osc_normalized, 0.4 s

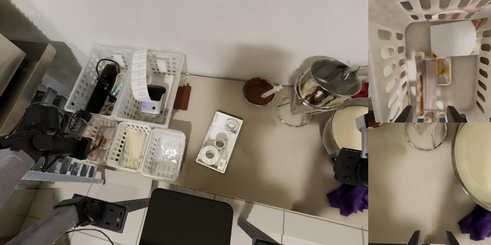R 273 -336 203, 41 0 -91, 0 -100 0, 26. L 208 382 72, 23 2 -97, -9 -99 -5, 36. Camera 140 -34 671, 33 16 -93, 20 -98 -10

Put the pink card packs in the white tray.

[0.000, 0.000, 0.000, 0.000, 0.000, 0.000, 0.42, -0.031, -0.025, -0.086, -0.018, 0.034, 0.003, 0.21]
